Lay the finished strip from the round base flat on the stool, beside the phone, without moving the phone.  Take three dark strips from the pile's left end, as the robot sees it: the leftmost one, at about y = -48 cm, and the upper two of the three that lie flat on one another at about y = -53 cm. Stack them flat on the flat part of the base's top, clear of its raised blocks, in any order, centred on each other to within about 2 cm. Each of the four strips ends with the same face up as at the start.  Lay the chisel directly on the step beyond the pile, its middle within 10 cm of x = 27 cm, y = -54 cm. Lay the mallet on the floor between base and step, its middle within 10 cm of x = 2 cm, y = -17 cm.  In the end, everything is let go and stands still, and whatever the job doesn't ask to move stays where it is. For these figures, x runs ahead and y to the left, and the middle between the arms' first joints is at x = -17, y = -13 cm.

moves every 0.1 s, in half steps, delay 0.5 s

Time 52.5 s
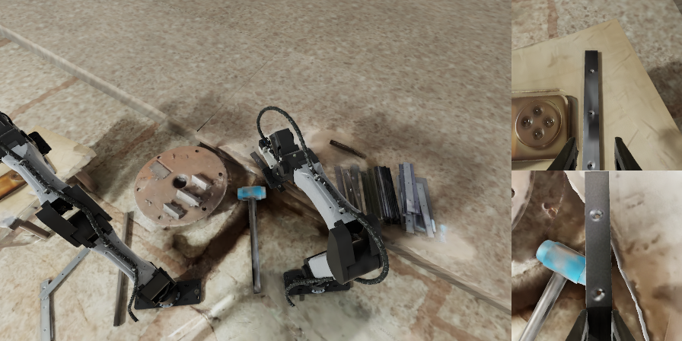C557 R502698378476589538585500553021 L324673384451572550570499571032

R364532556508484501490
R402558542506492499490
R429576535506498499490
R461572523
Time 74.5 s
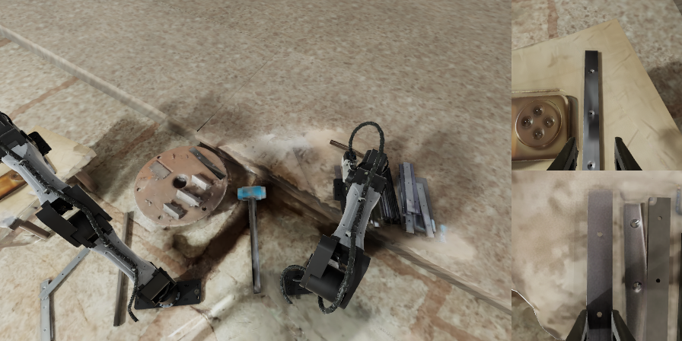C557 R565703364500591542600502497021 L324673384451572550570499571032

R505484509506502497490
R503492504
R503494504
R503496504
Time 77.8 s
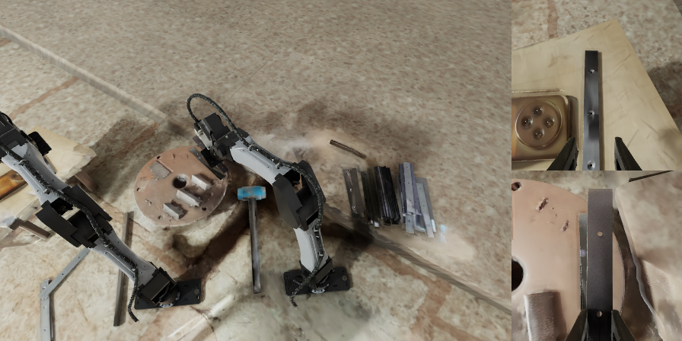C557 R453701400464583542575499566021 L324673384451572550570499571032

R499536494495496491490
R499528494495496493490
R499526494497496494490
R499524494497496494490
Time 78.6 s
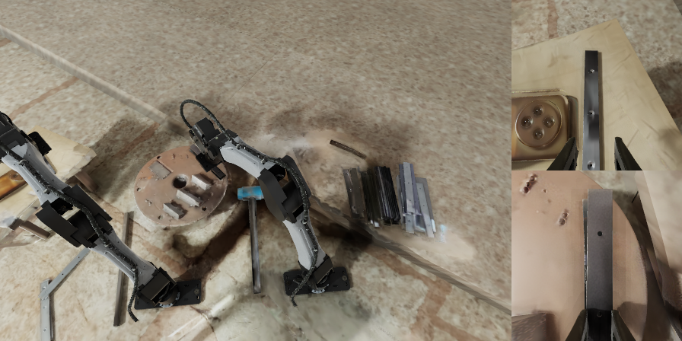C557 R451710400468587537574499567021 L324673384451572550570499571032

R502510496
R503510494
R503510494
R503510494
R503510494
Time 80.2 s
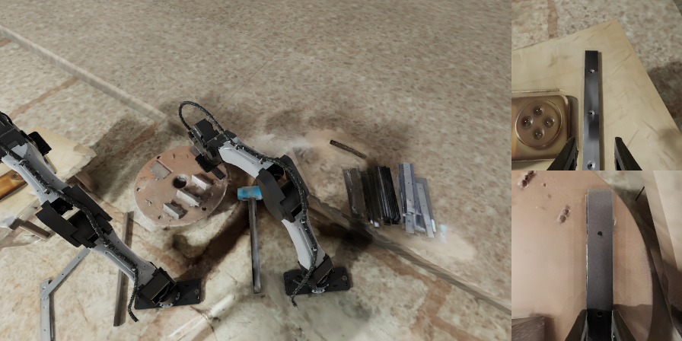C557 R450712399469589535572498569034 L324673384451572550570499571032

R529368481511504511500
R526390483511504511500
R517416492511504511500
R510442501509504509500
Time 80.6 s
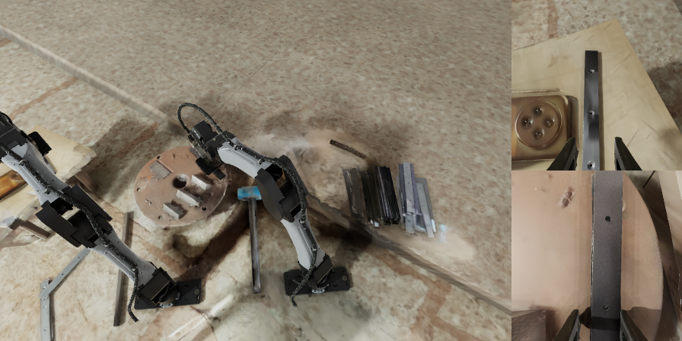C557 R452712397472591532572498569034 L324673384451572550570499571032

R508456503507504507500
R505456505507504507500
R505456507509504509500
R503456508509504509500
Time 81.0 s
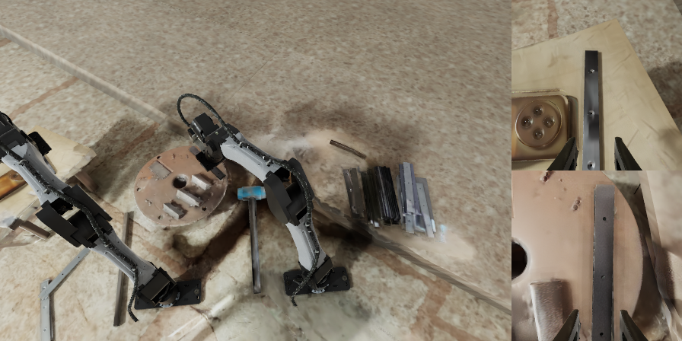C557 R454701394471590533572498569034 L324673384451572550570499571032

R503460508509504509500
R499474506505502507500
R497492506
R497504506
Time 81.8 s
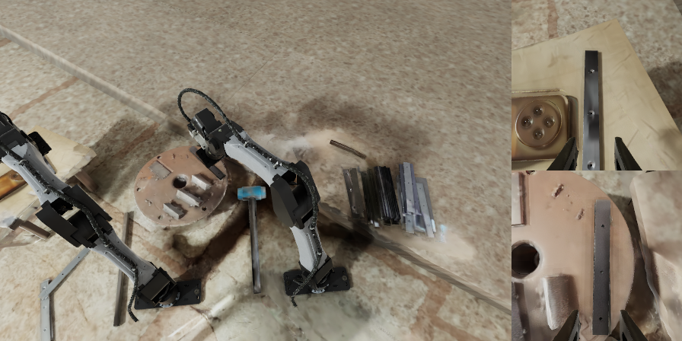C557 R455695393468588536572498569034 L324673384451572550570499571032

R500508502
R500508502
R500508500
R500508500
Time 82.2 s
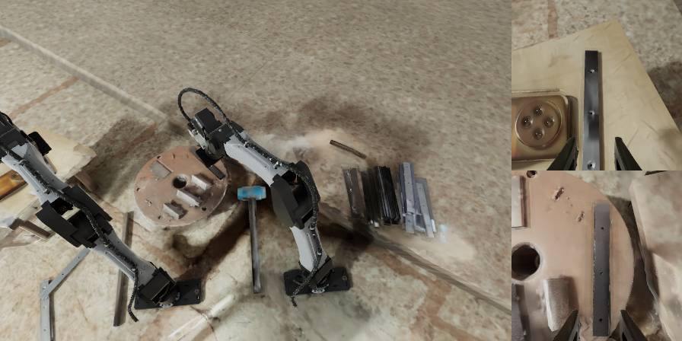C557 R454695394467587537572498569034 L324673384451572550570499571032

R500508500
R500506500
R500506500
R500506500
R500504500
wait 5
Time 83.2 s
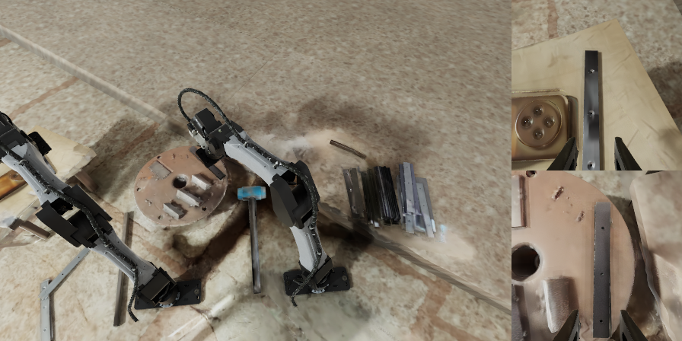C557 R454695394468587536572498569034 L324673384451572550570499571032

hold
hold
hold
hold
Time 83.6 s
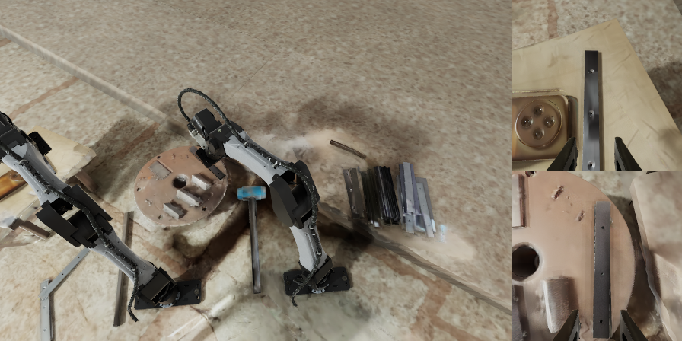C557 R454695394468587536572498569034 L324673384451572550570499571032

done
